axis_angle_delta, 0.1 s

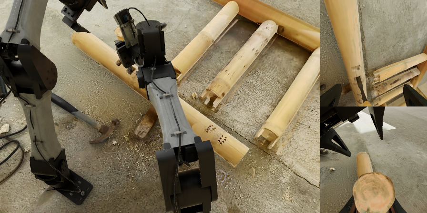R 414 252 221, 36 85 -37, 92 -39 2, 41. L 440 376 225, 38 -18 -91, 90 -15 41, 92. Camera 42 -105 789, 38 23 -90, 52 -85 0

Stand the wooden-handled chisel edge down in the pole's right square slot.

right position: 0.0 -0.1 0.2; rotation: 0.21 -0.72 -0.67 0.2; gripper: 4.2
left gripper: 9.2
